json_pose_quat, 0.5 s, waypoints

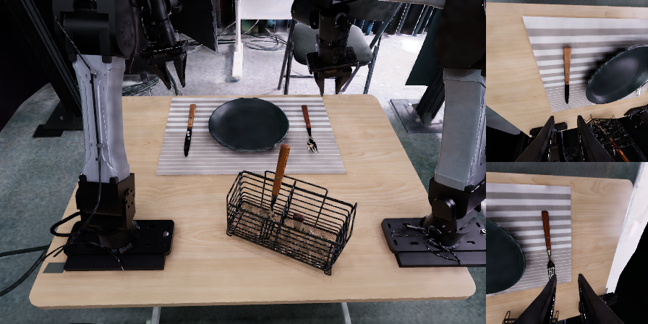R 326 -139 127, 5 -17 -98, -2 -98 17, 33. L 358 236 126, -24 -17 -96, 0 -98 18, 34. Camera -284 80 552, 67 -1 -75, -1 -100 1
{"right": {"position": [0.326, -0.139, 0.127], "rotation": [0.087, 0.996, -0.006, 0.028], "gripper": 0.033}, "left": {"position": [0.358, 0.236, 0.126], "rotation": [0.088, 0.989, -0.012, -0.119], "gripper": 0.034}}

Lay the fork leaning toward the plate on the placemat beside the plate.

{"right": {"position": [0.326, -0.138, 0.129], "rotation": [0.085, 0.996, -0.006, 0.028], "gripper": 0.034}, "left": {"position": [0.358, 0.235, 0.126]}}
